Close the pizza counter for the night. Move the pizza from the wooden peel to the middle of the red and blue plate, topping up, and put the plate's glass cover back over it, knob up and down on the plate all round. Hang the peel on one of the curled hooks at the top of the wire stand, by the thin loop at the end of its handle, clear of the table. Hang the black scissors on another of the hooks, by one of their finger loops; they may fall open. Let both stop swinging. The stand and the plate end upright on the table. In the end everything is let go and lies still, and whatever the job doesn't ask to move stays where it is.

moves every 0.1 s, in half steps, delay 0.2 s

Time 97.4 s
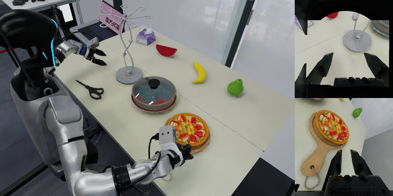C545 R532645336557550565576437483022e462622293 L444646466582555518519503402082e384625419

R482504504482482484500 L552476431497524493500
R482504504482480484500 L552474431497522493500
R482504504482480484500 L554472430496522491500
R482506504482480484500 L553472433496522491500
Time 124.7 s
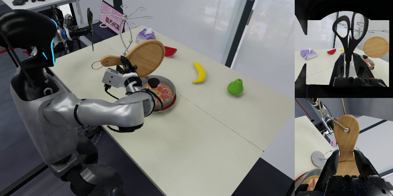C545 R470599398458482589545411504037e488584321 L429606473599485509506481402021e382613423

R444486522501506546490 L499488498
R444490522498506545490 L499492498
R444492522498504545490 L500494500
R445496524495504544490e510528557
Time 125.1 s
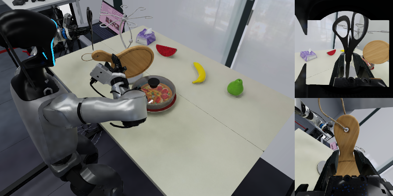C545 R461599402467474591568426503037e489586327 L429605472598484508505483402021e382613423

R449498527495506544490e506534563
R455498531494510542490
R456498535495510539490
R468506541493514538490
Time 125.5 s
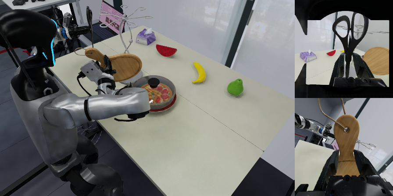C545 R452602407478473594585448505037e490591337 L429604472598484507504483402021e382612423

R474510544490516537490
R485510550489520535490 Le493494499
R492506547490522531490 Le493494499
R496498537494518522490
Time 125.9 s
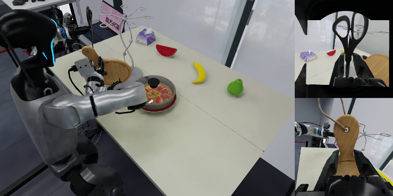C545 R445608414491479597595469502037e487598351 L429605472598484507505483402021e382612423

R500492530497516517490e484524523
R500488529498514516490e486524517
R497486528498512514490
R498480525501508513490
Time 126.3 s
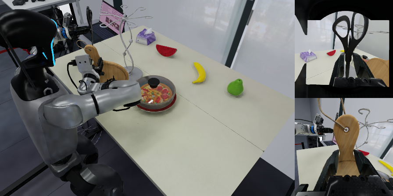C545 R444612420504488599598481493037e483602358 L429604472598484507504483401021e382611423

R501480517502506510490
R498478516504506509490
R496480515502506510490
R495480518502506510490e490512511
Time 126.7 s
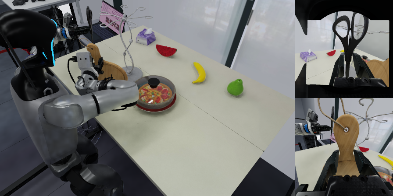C545 R445613424511493599598486488037e481605360 L429604472598484507504483402021e382611423

R497482517500506509490e491512509
R497480512502502505490
R494480507
R495482502505498502490
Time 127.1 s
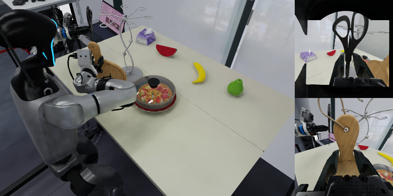C545 R445613426516496599598490484037e480607362 L429604472598484507505483402021e382611423

R496482502505498502490
R496482502505498502490
R495482502505498502490
R496484502505500502490
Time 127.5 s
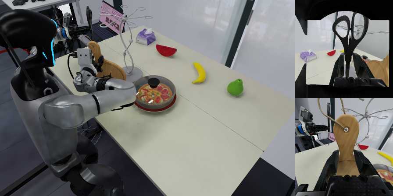C545 R445613427516497599598490484037e479607362 L429604472598484507505483402021e382611423

R498486501505500502490
R500488500
R500492500
R498494501
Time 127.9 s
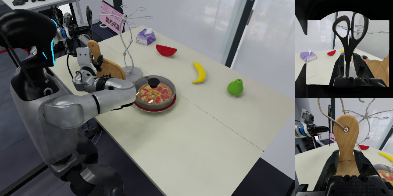C545 R444612427515496599598492484037e479607362 L429604472598484507505483402021e382611423

R500496500
hold
hold
hold
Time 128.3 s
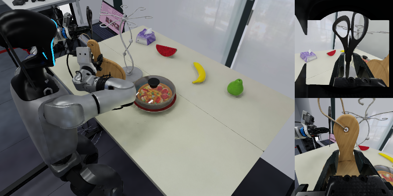C545 R444611427515495599598492484037e479607362 L429604472598484507505483402021e382611424

hold
R507492510501502502490 L514498507498496501490
R512482521499504503490 L529494511
R521476532496508506490 L549490516498494501490
R523476538494510507490 L559490520496492502490
R524480540492510508490 L562496521495492504490
R525482541492510508490 L565492517495494504490
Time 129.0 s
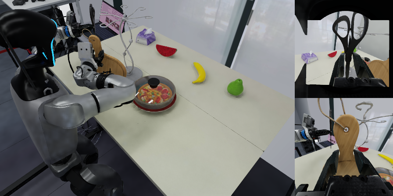C545 R446607431518494598598494482037e479604363 L434602475598484511509483402021e384611424

R524490540492510508490 L558498512497496503490
R523494538492510508490e488502512 L550506504
R522500534492510506490 L545506498
R523502532492510508490 L546500495
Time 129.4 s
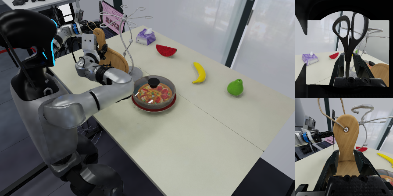C545 R450604437523498597597497477037e477602365 L444601478598485516513481403021e390610426

R523506527492510508490 L543496490
R521504523492510508490 L543494488504504500490
R521502519494508507490 L538494483504506500490
R522502514494508507490 L536498482504506500490
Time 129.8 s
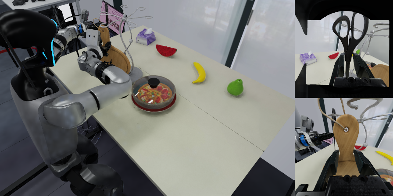C545 R453604442529502596596500471037e475602367 L449602478598486517514481403021e393610426

R522502510497508508490 L532494479506508499490
R522502506497508508490 L532494479505508498490
R520502500497506508490 L525496478505508498490
R520504496497506508490 L521494473505510498490
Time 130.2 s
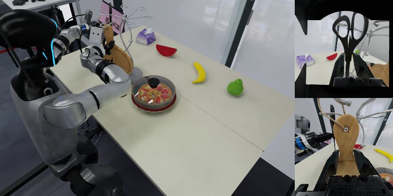C545 R457604444533505594594503467037e475602368 L454602476598486515512482402021e394611426

R518504492499506507490 L518492470505512498490
R510506489499504507490 L516488471505512496490
R502504486501502506490 L507490477505510496490
R500502485 L500492480504508494490
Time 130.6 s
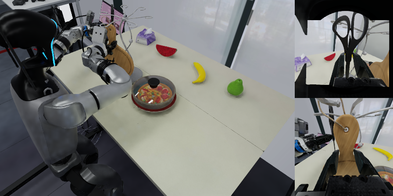C545 R459604443535507593593505464037e475602367 L456602473599486510508485401021e394613426

R495502483 L492492486502508495490
R495502483500500504490 L486488489503506492490
R492504482 L483488492501506493490
R493502484502500505490 L482490493501504493490
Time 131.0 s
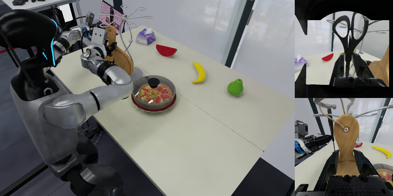C545 R459604441536507593593507463037e476603366 L455602470599485506504486401021e393614425

R491502484 L482488495501504493490
R489502485502498505490 L482490499499502494490
R485504487500496504490 L483492501498502495490
R484506488498496505490 L483498505496500495490
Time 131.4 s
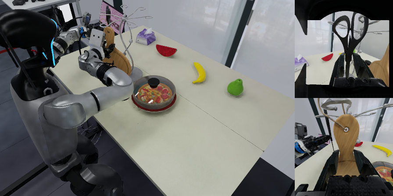C545 R457604438536507593593510464037e477604365 L452602470598483505503485401021e391614425

R487508490498498505490e497518499 L488506503494500496490
R490514493496498506490e497520499 L494510501496500495490
R491512495498496505490 L496510500497502497490
R494506496 L501504497
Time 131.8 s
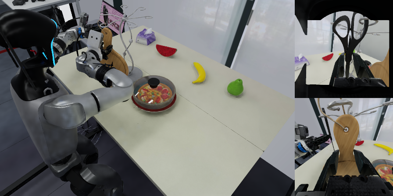C545 R455605436534508594593513465037e477605365 L449603471598482507503482402021e390614425

R492510497 L501506497
R492512497499498503490 L505508496498502496490
R492514497 L505510496
R495512498 L505506496
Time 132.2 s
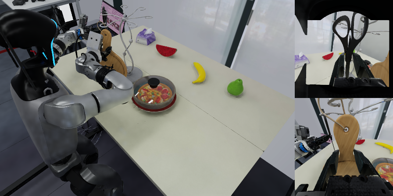C545 R454606435533509594593514466037e477607365 L448605471598481507503481402021e390615425

R496508500 L504502498
R496508500 L505500498
R496508500 L505500498
R496508500 L505500498
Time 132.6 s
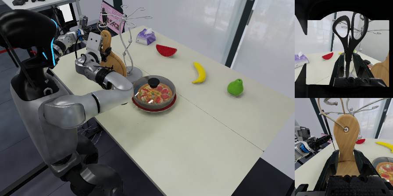C545 R454607435533509594593515466037e477608365 L448606471598480507503481402021e389616424

R497506499 L505500498
hold
hold
hold
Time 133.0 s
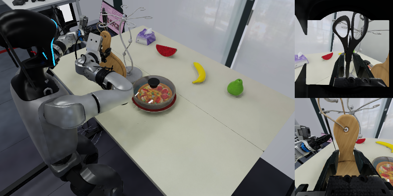C545 R454607435532509594593515467037e477608365 L448606471598480507503481402021e390616424

hold
R500500500498500501524 L500500500501500502524
R500500500498500501524 L500500500501500502524
R500500500498500501521 L500500500500500500519
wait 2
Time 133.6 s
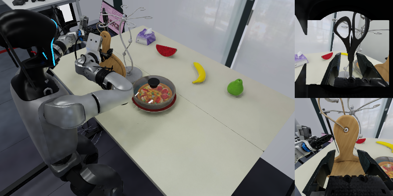C545 R453607435532509594593515467058e477608365 L448606471598480507503480402041e390616424

hold
hold
R500500496 L496500500
R498500490 L491500500
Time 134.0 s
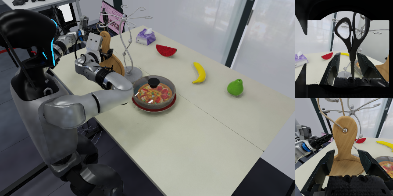C545 R453607435532510594593515467060e477608365 L448606471598480507503480402043e390616424

R495498469501496502500 L473504499
R494498452503494501500 L457508497
R502498440503486503500 L444508496498498501500
R503496442503480503500 L444504496498496501500
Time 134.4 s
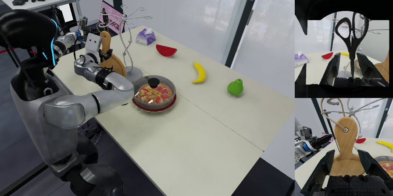C545 R453607432531510595593515468060e478608363 L446607471598480507503480402043e388616424

R506494449503478503500 L449500499497496499500
R498496461504480505500 L462498497
R497498469502484505500e517512460 L467498499499496498500
R497498473502488504500 L471500500
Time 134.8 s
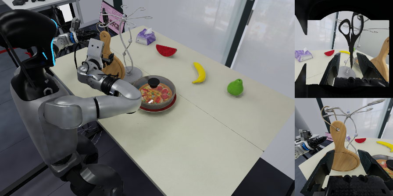C545 R455606423523508597596516476060e484608355 L437609471598481509505478402043e382617422

R498496477501490502500 L476498500500496500500
R500500480501492502500 L479498503
R499502483499494503500 L478500501500496500500
R499502483501494502500 L479500503
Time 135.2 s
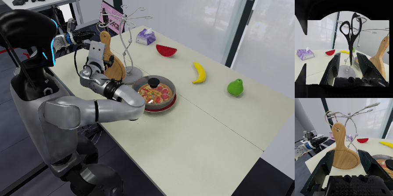C545 R455605418516507599597518483060e487609348 L433609470598481511506478403043e379617421

R502502484501494502500 L478502501498496501500
R502504486 L484498503
R499502494 L487500501
R498504496 L492500501
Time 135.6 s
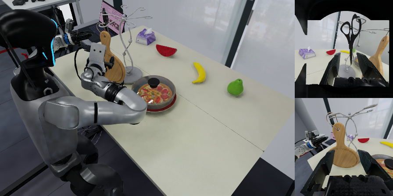C545 R456605415513506599597518486060e488609345 L431609470597481512508477403043e378618420

R500504500 L492500501
R500504500 L494500501
R500504500 L494500501
R500504500 L496500502
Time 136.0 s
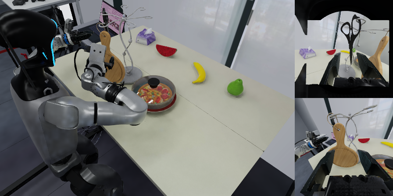C545 R455605415512506599597518487060e489608344 L430609470597481513508477403043e377617420

R500504500
hold
hold
hold
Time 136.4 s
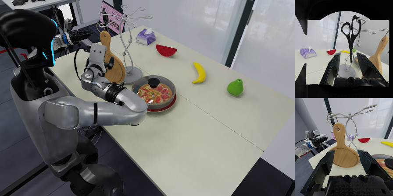C545 R455605415512506599597519487060e489609344 L430609471597481513509477403043e377617420

hold
hold
hold
hold
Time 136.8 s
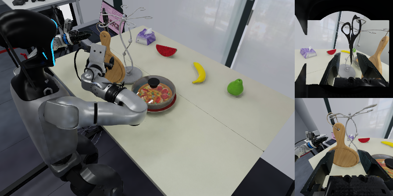C545 R455605415512506599597519487060e489609344 L430609471597481513509477403043e377617420

hold
hold
hold
hold
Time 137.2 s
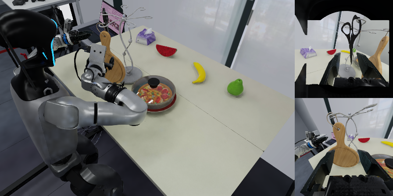C545 R455605415512506599597519487060e489609344 L430609471597481513509477403043e377617420

hold
hold
hold
hold
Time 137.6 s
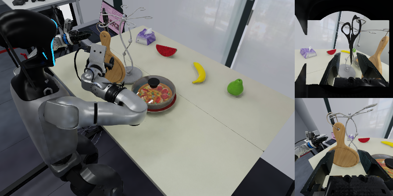C545 R455605415512506599597519487060e489609344 L430609471597481513509477403043e377617420

done
